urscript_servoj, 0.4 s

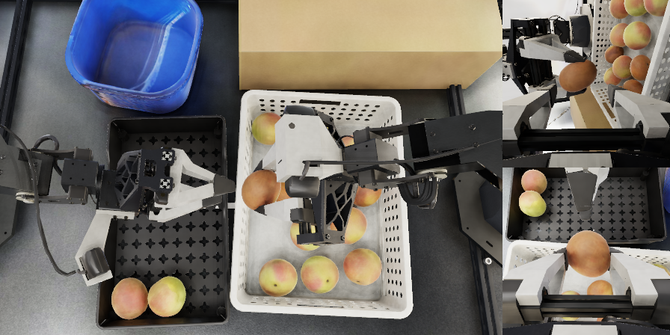R joints 1 -8 35 -1 20 1, -8 -28 178, -1 70 -72, 100 2 0, 41. L joints -1 -6 53 0 -30 90, -13 26 187, -3 -96 -28, 0 28 -96, 61. Camera -127 -1 691, 28 -3 -96, -1 -100 2
servoj([0.0179, -0.1456, 0.6065, -0.0190, 0.3478, 0.0140]) # right
rq_move(83) # right
servoj([-0.0203, -0.0999, 0.9215, 0.0009, -0.5212, 1.5682]) # left
rq_move(0) # left

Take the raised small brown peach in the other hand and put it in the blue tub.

servoj([0.0192, -0.1494, 0.6018, -0.0222, 0.3433, 0.0177]) # right
rq_move(113) # right
servoj([-0.0182, -0.1100, 0.9106, -0.0004, -0.5159, 1.5753]) # left
